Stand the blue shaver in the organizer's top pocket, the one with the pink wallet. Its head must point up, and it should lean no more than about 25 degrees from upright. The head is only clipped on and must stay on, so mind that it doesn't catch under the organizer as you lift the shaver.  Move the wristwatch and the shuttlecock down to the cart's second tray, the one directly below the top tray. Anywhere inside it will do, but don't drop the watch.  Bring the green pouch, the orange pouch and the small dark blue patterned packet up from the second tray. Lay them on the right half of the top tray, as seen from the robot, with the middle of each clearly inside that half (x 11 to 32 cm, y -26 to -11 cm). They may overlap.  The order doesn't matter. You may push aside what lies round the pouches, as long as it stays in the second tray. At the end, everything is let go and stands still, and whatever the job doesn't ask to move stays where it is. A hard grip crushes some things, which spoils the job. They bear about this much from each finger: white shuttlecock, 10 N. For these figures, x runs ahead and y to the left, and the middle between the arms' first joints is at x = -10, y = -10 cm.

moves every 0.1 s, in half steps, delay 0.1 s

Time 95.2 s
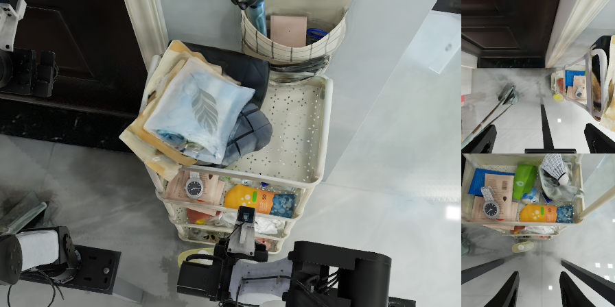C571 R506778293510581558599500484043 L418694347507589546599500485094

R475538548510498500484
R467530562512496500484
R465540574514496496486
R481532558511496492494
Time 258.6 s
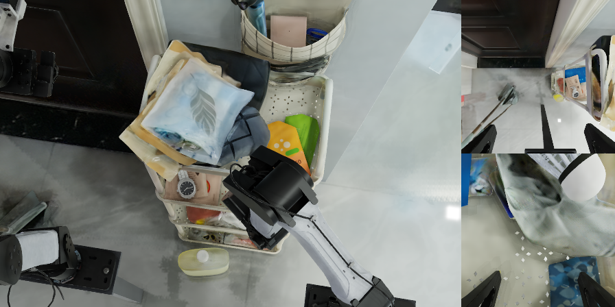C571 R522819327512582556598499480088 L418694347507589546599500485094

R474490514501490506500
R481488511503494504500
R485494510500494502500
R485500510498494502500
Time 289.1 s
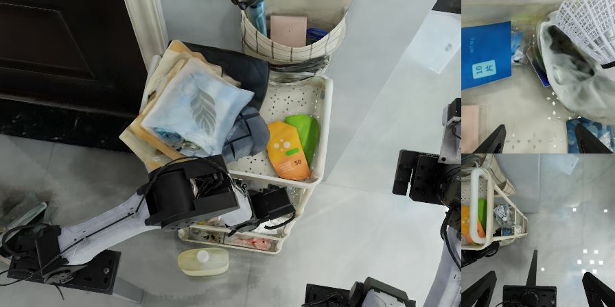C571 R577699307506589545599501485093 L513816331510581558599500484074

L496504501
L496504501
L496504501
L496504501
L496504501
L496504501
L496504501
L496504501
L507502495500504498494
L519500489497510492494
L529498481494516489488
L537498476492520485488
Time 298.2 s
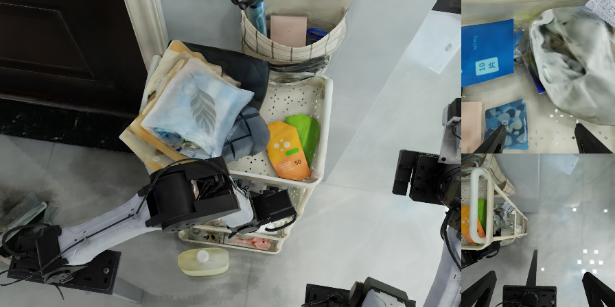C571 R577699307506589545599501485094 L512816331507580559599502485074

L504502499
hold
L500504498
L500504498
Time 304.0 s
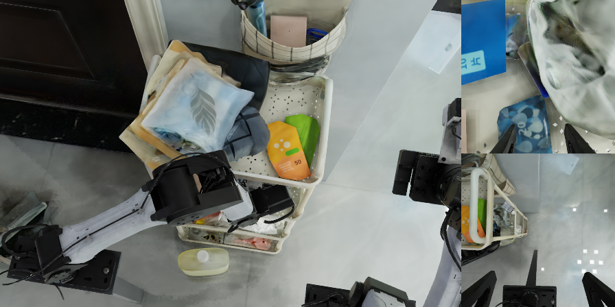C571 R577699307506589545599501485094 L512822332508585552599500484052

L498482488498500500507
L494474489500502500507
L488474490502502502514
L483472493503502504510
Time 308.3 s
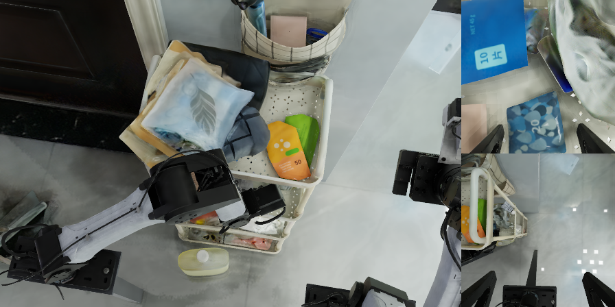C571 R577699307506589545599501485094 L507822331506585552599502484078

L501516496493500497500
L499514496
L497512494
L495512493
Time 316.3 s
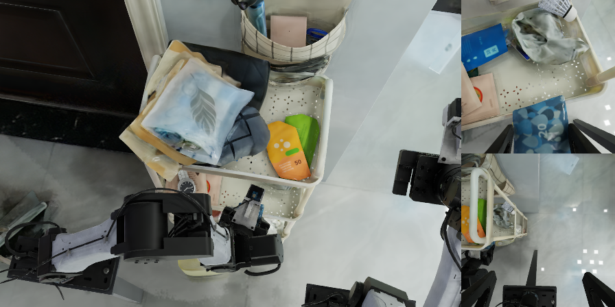C571 R577699307506589545599501485094 L510800308523576560592503461058

L495402418
L493386430498500498500
L494370464500494500500
L498358488502490502500
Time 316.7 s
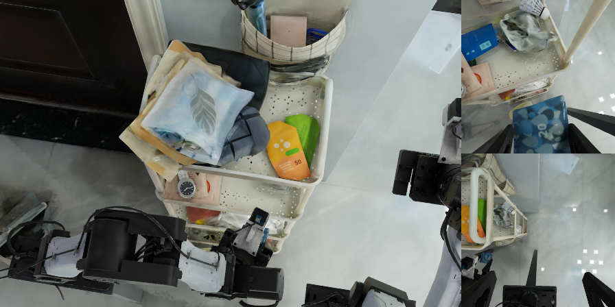C571 R577699307506589545599501485094 L511786293529577557589500455058

L498352502504488501500
L495354507505488503500
L489354510505488505500
L489352510505490507500
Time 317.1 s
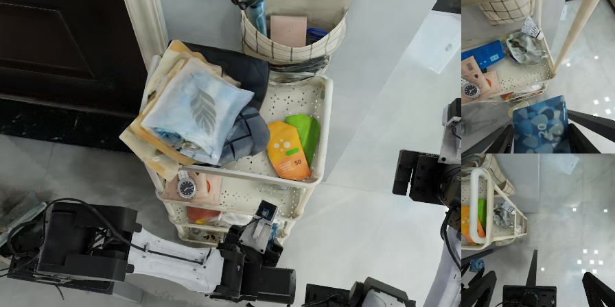C571 R577699307506589545599501485094 L515763292529577558591498458058

L489350510507490507500
L489346510507490507500
L496356529507486505500
L501366546505482505500
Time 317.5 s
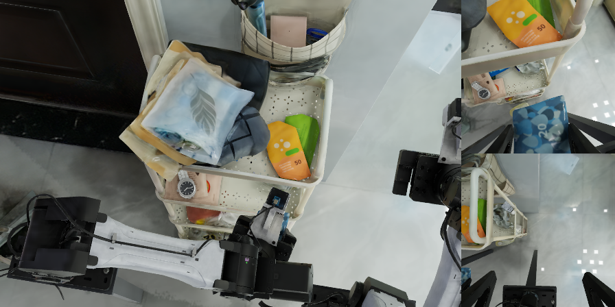C571 R577699307506589545599501485094 L518741292527576559592498461058

L506402566505478505500
L511442583503476508500
L508482578504478512500
L514500575502480512500
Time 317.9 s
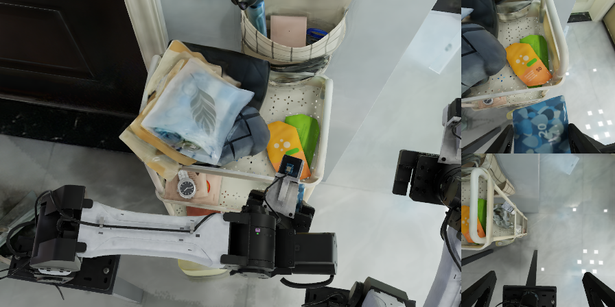C571 R577699307506589545599501485094 L523724301524575562595495470058

L519496570501484508500
L520492564501486504500
L513502555500490502500
L506514541501494504500
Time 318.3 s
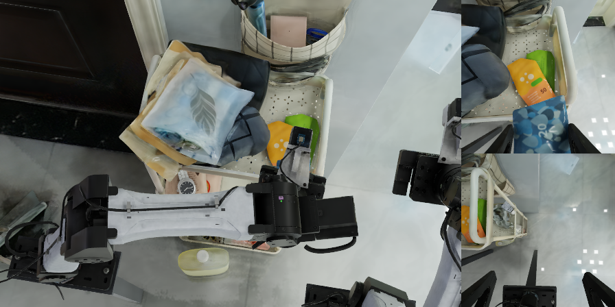C571 R577699307506589545599501485094 L527723312516575564598497479058

L507520533
L512520526
L512520524
L511518520
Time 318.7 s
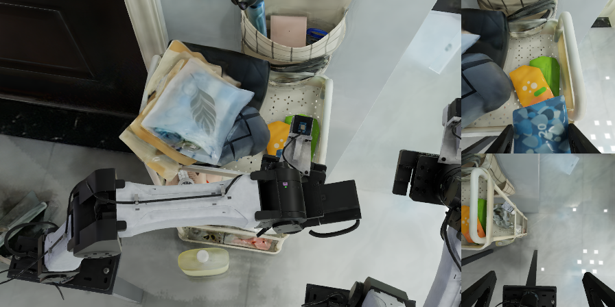C571 R577699307506589545599501485094 L527725317513575565598499481058

L509520519
L507522517
L507524517
L506524515
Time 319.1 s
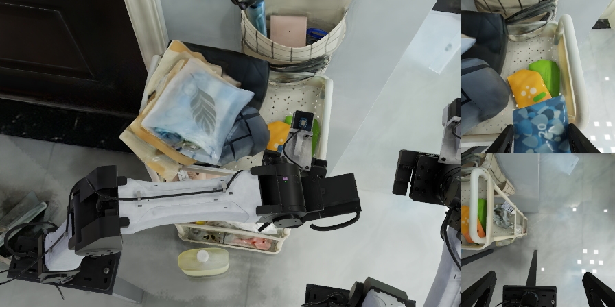C571 R577699307506589545599501485094 L527727320513575565598499481058

L508518511
L507516505
L507514503
L505514503
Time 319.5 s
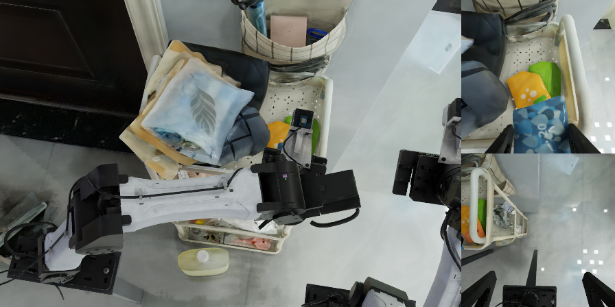C571 R577699307506589545599501485094 L528728321514574565598499481058

L504514501
L504514501
L502512502
L502508502
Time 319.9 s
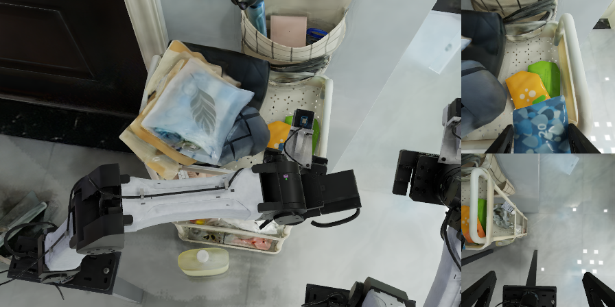C571 R577699307506589545599501485094 L528729321514575565598499481058

hold
hold
hold
hold
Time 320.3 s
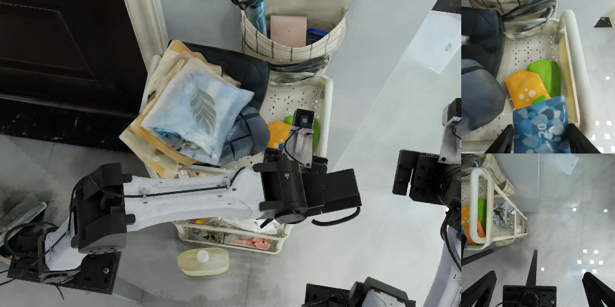C571 R577699307506589545599501485094 L528730321513575564598499481058

L499514504
L497528509
L494540511
L496536513
L502526510501500494500
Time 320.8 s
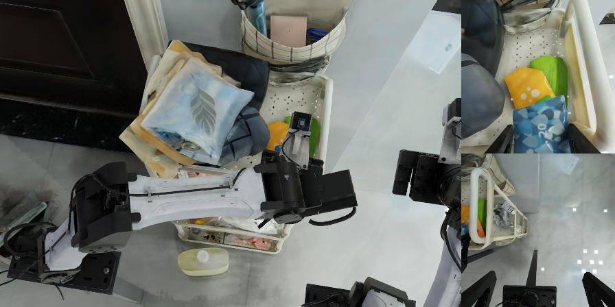C571 R577699307506589545599501485094 L527736322511576564598502481058

L505516507503500491500
L507504503502500490500
L507500503503500491500
L505498503501500492500
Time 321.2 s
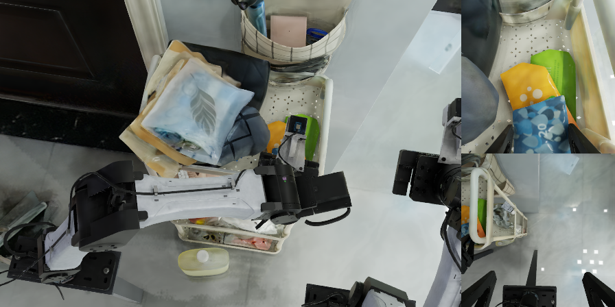C571 R577699307506589545599501485094 L526741323511576564598502481058

L505496503501500494500
L501500504
L501502504
L500506502
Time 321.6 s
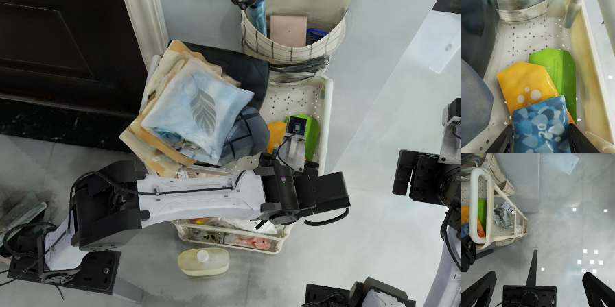C571 R577699307506589545599501485094 L527743323512576564598500481058

L500502502
hold
L497500496
L495500497
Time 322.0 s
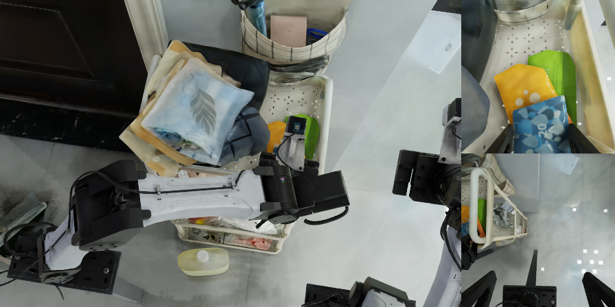C571 R577699307506589545599501485094 L527744324513575565598499481058

L495500495
L495500495
L495500495
L495500495
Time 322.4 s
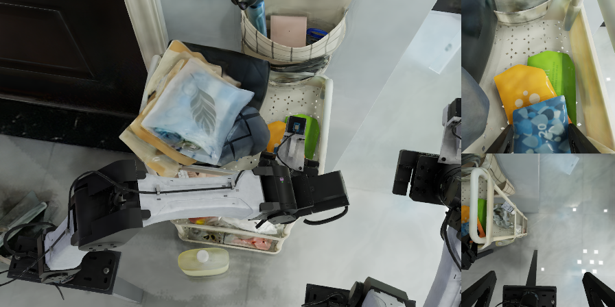C571 R577699307506589545599501485094 L527744325514574565598499481058

L495500495
L495500495
L495500497
L495502497
L495500497
L496500499
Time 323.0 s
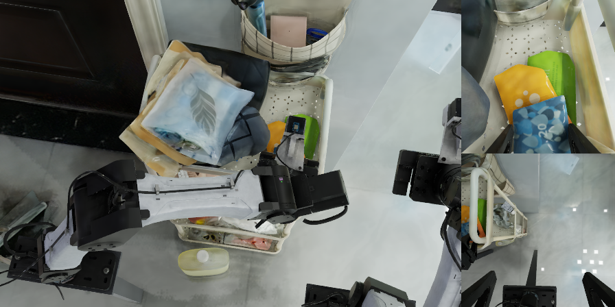C571 R577699307506589545599501485094 L527744325514575565598498481058

hold
hold
hold
hold
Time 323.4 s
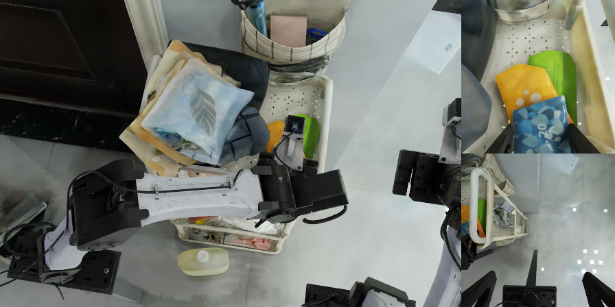C571 R577699307506589545599501485094 L527744324514575565598498481058

hold
L500500500500500500514
L500500500500500500509
hold
hold
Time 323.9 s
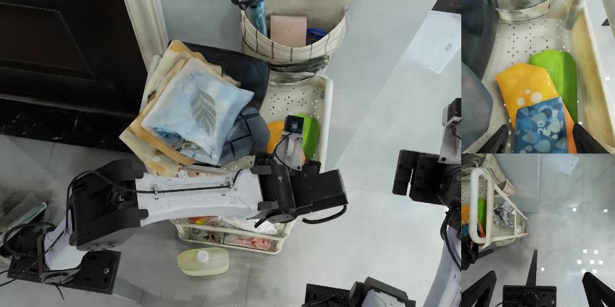C571 R577699307506589545599501485094 L526744324513575564598498482068

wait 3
L502488498
L501478496
L503466493
L507454491
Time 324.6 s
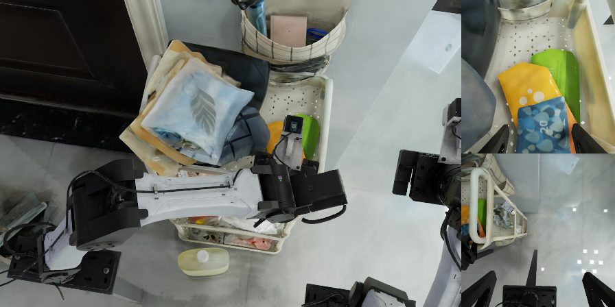C571 R577699307506589545599501485094 L525744324512576564598500482067

L515434490503502493500
L520418489505500491500
L518398487507502491500
L512386486505502491500
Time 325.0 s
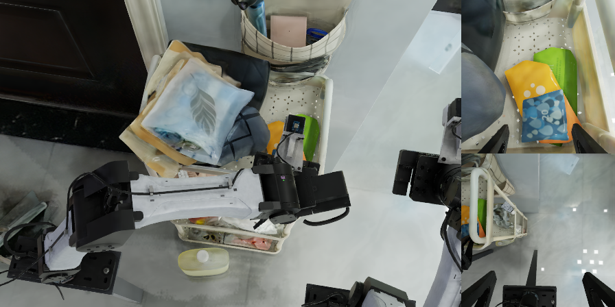C571 R577699307506589545599501485094 L525738322511577562598501481067

L495372479501510496500
L478356473498516500500
L450348476496522501500
L428346479494524503500
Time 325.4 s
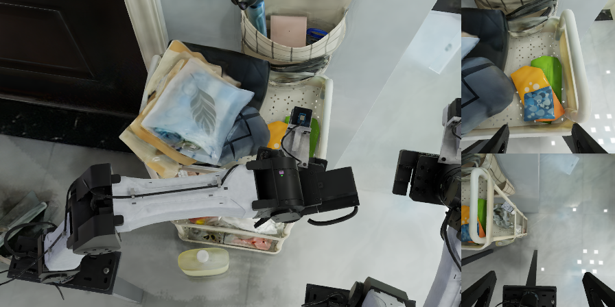C571 R577699307506589545599501485094 L525722318514579560597500478067

L412380492497520505506
L412414504497514505506
L411446514497508505500
L438470516499506504500
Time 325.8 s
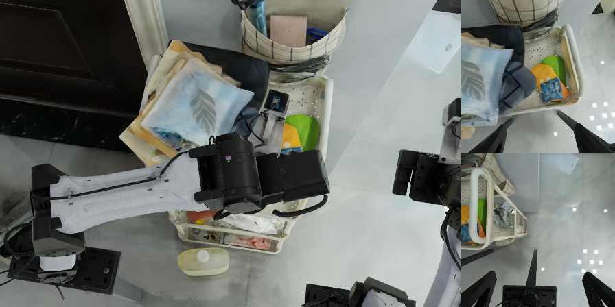C571 R577699307506589545599501485094 L512705315518581555595500470073

L442472517500506502505
L442470519502506498505
L427466524502504498500
L445462521503502493500
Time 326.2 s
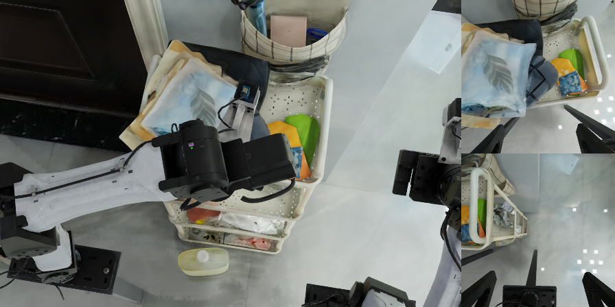C571 R577699307506589545599501485094 L500703317514584552595503470077

L447462521503504493505
L443468521501504496505
L429472525
L447470521503504495500
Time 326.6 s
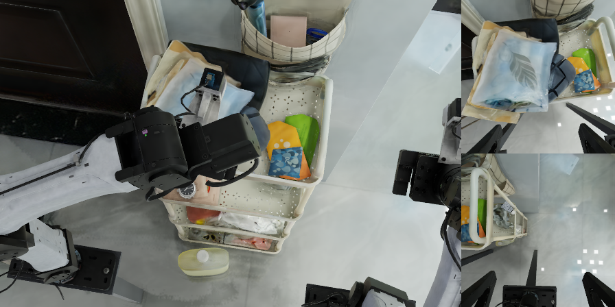C571 R577699307506589545599501485094 L488700319514585550596502471082

L446466519503506495505
L442468519502506498505
L429470525
L446472519502506498500
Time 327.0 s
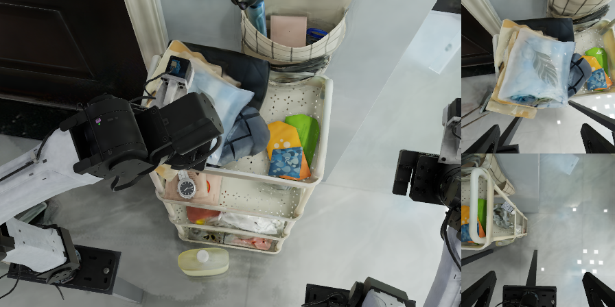C571 R577699307506589545599501485094 L477697322513586548596501472086

L448470516504508497505
L452474518502508500505
L450476520504506499500
L456476517504508499500
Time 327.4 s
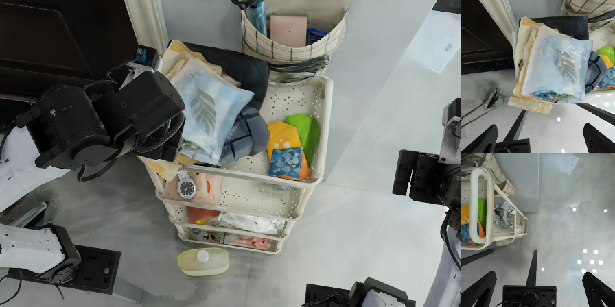C571 R577699307506589545599501485094 L466695324513588546596500473091

L468476515506508497500
L484480513506508497500
L490480514506508497500
L492480515508508497500
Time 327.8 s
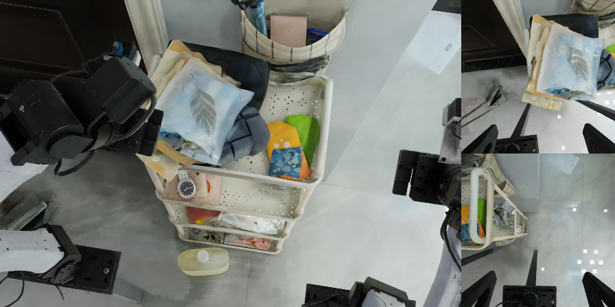C571 R577699307506589545599501485094 L459693325512589544596500473091

L490478516508506497500
L490476516510506496500
L490476516509506495500
L491474518509504495500
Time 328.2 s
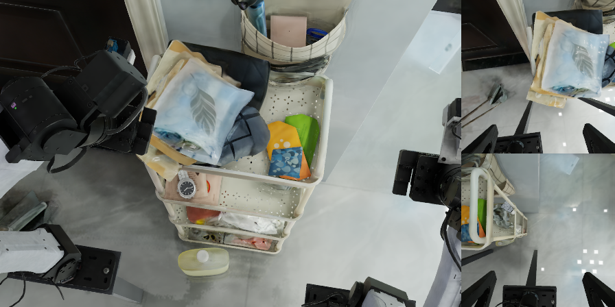C571 R577699307506589545599501485094 L457693325512590543596501472091

L493474517511504494500
L498476514511504494500
L504476515511506494500
L506476515511504494500
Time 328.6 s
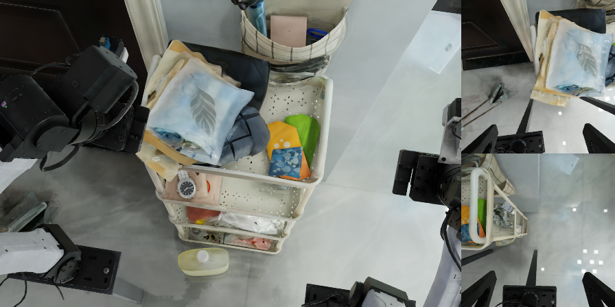C571 R577699307506589545599501485094 L455693325512590542596500472091

L506478515512504496500
L506476515511504494500
L509476517513504494500
L509478517513502494500
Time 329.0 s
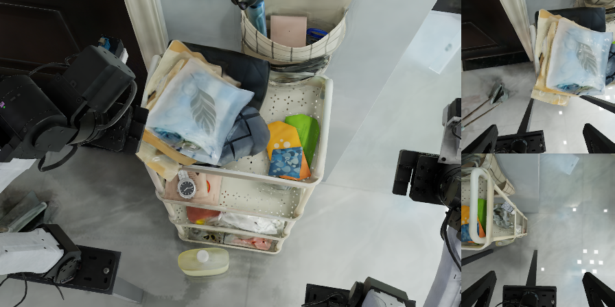C571 R577699307506589545599501485094 L454693325512590542596501471091

L508480515511500494500
L506486511508500497500
L501490508
L499498506
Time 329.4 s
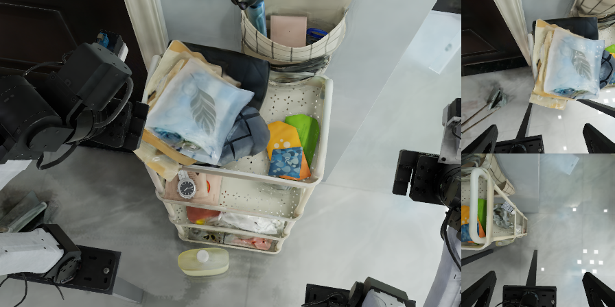C571 R577699307506589545599501485094 L455690327516588545595499470091

hold
hold
hold
hold
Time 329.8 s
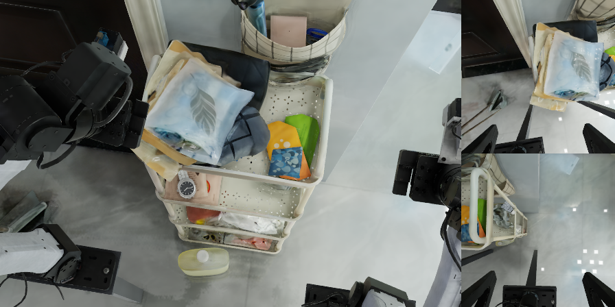C571 R577699307506589545599501485094 L455690327515587547595499470091

hold
hold
hold
hold
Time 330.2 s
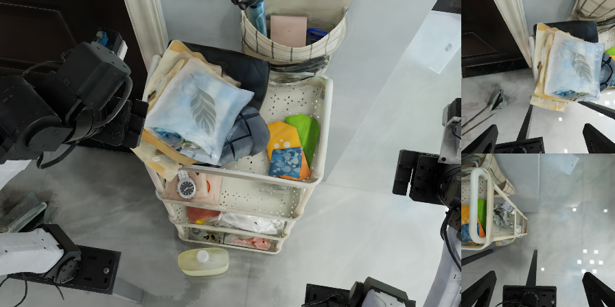C571 R577699307506589545599501485094 L455690327515587547595499470091

hold
hold
hold
hold
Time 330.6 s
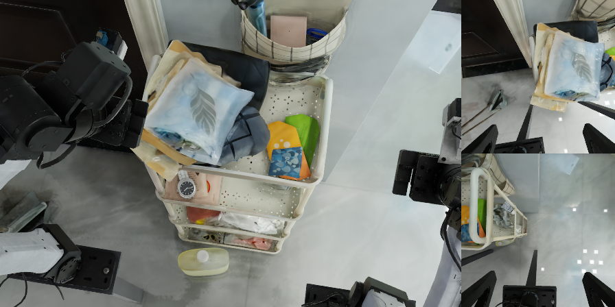C571 R577699307506589545599501485094 L455690327515587547595499470091

hold
hold
hold
hold
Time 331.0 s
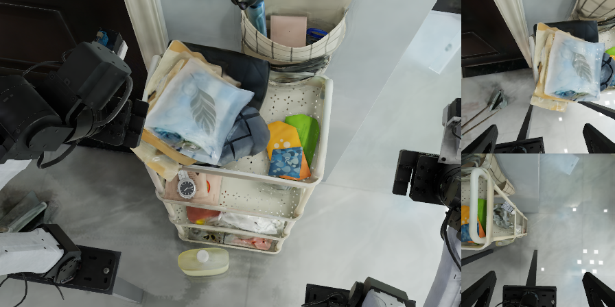C571 R577699307506589545599501485094 L455690327515587547595500470091

done
